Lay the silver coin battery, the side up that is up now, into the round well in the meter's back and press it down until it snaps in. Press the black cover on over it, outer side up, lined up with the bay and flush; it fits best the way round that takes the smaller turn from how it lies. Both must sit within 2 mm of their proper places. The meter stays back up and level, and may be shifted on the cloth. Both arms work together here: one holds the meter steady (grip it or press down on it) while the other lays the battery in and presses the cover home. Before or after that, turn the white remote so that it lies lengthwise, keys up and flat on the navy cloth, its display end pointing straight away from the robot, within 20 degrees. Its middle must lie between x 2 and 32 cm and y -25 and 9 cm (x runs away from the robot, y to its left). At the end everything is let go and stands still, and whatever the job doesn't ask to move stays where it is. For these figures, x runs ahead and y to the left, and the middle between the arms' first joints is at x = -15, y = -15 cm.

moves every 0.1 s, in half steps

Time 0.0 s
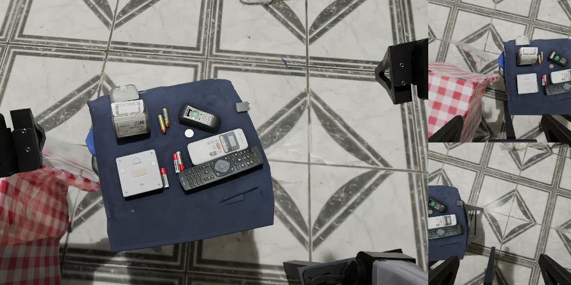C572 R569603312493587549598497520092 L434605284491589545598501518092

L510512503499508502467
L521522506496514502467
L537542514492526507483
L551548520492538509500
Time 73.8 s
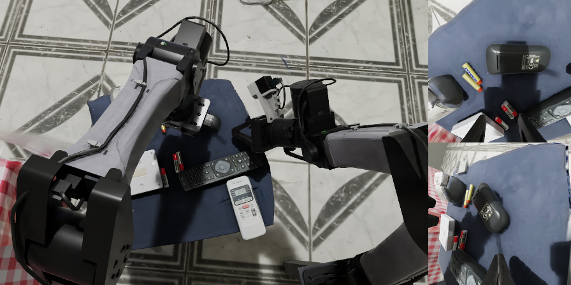C572 R512677315421556523560567543000 L484665313495600505594507468039

R487400548541494520500 L498496496
R486400550541494520500
R486400550541494520500
R487408548539494518500 L501498506
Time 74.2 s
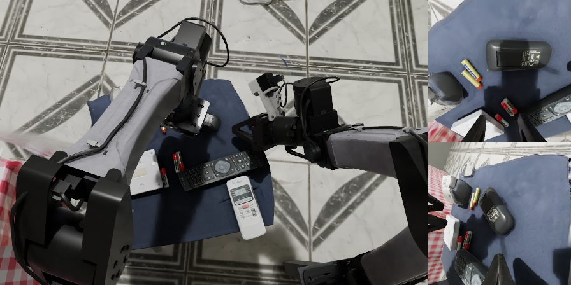C572 R512673315419553524558567547000 L484665312494600504594506468039

R488424544533496516500 L501498506
R489444540527498511500 L502498507
R490462528521500509500 L502498507
R495476519515500504500 L502498504
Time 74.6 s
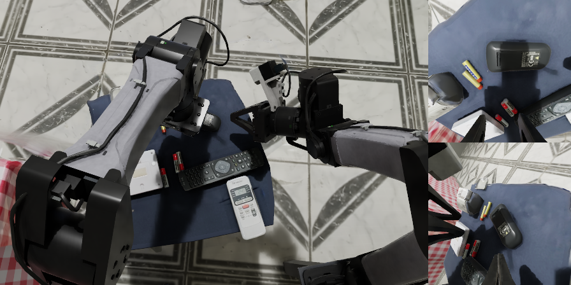C572 R511666319416546528553565554000 L484664313495600505594507468039

R497486513509500502500
R499494507
R501496506
hold
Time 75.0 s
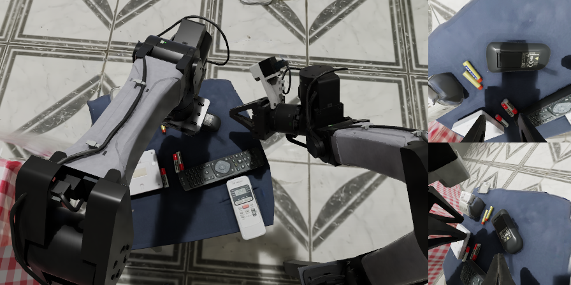C572 R510665321415544529552564557000 L484664313495600505594507468039

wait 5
R501504498
R501504498498502499540
R501504498498502499540
R501504498498502499525
R501504498
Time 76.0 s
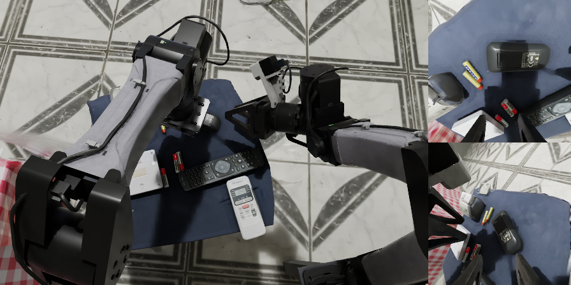C572 R510664321415544530553563557039 L484664313495600505594506468039

R501506498
R501506498
R501504498
R500504497
R500504497
R501504496
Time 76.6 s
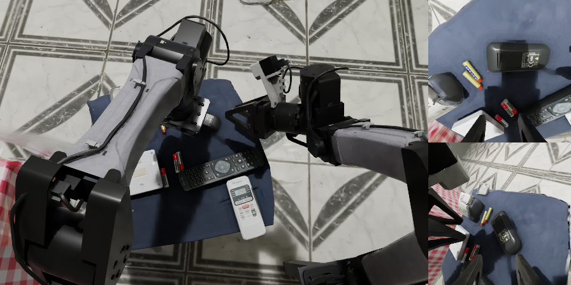C572 R511665321416544530553563557039 L484664313495600505594506468039

R501504496
R501504496
R499504494
R501504496
R501502496
hold
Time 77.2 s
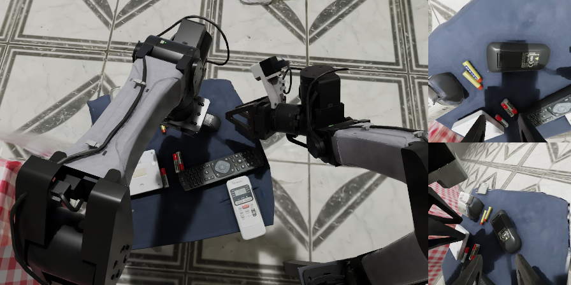C572 R511665321416545530554563556039 L484664313495600505594506468039

hold
hold
hold
hold
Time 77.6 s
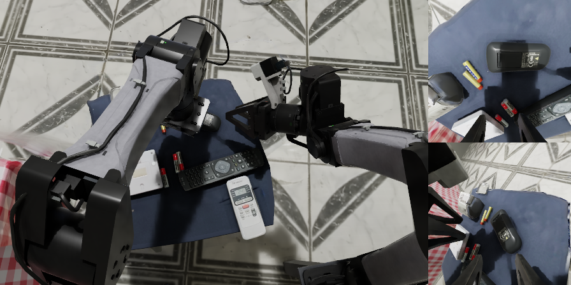C572 R511665321416545530554563556039 L484664313495600505594506468039

hold
hold
hold
hold
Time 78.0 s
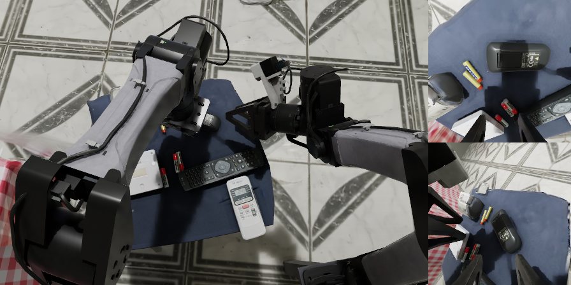C572 R511665321416545530554563556039 L484664313495600505594506468039

hold
hold
hold
hold
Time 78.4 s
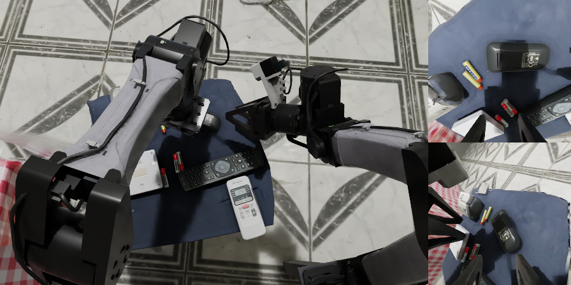C572 R511665321416545530554563556039 L484664313495600505595506468039

done
